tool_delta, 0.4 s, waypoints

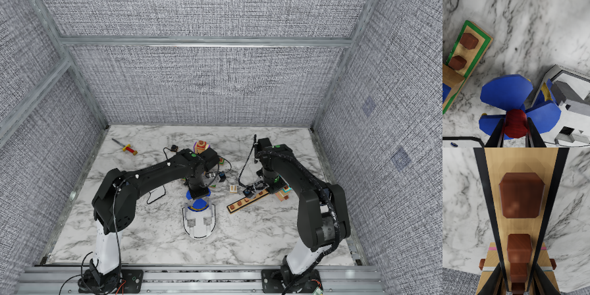R 202 774 435, 18 98 9, -47 1 88, 31. L -86 802 424, 2 100 7, 37 6 -93, 24. Camera 869, 0 77 64, 100 -1 0

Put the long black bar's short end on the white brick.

R500500498500500500469 L495501508499497503476
